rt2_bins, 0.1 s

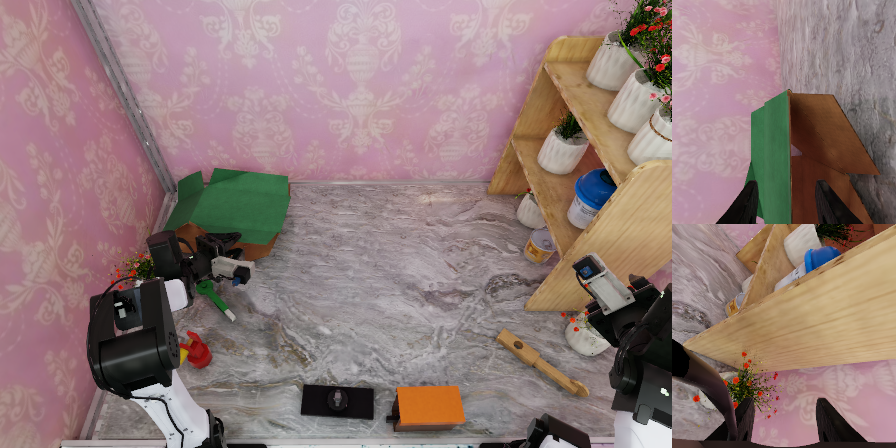R 212 -403 305, 83 -38 -42, 12 -60 79, 46. L 442 308 116, 75 -59 -31, -34 5 -94, 42. Camera -117 69 891, 62 0 -78, 0 -100 0

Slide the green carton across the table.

0 128 128 128 128 128 128 130 129 127 127 128 127 128 140
